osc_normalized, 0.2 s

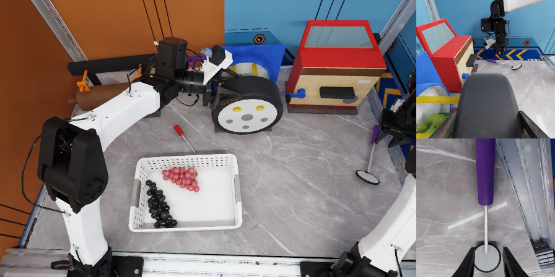R 358 -487 74, -16 5 -99, -46 -89 3, 34. L 433 -47 239, 5 -97 -23, -100 -5 -1, 68. Camera -5 -11 720, 50 7 -86, 3 -100 -6

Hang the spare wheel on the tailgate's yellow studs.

[0.000, 0.000, 0.000, 0.000, 0.000, 0.000, 0.34, 0.028, 0.002, 0.001, -0.009, -0.001, -0.006, 0.45]
